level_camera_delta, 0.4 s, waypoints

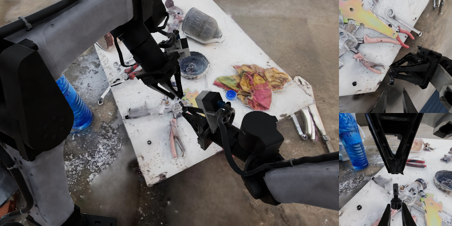R 26 454 237, -73 19 66, 67 3 74, 14. L -6 404 264, 50 78 -39, 70 -62 -35, 21. Camera 562, -4 88 46, 100 5 0

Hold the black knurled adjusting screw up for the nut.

R504500495495497498486 L455515471545469524499
